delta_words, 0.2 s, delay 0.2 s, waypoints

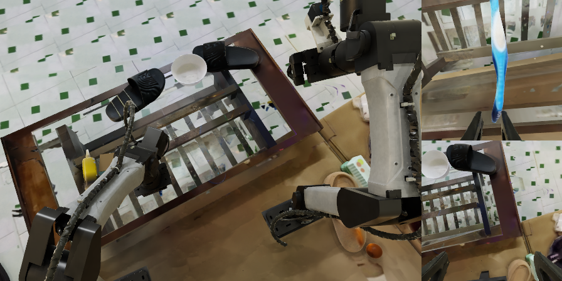R 224 543 380, -14 89 44, 96 1 28, 93. L -160 833 169, 1 100 -4, 93 1 37, 22. Camera 860, 0 94 35, 100 0 0

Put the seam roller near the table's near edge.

R right 1 cw 1 L left 92 up 59 near 22 tipaway 6 cw 12 tipleft 1 open 18
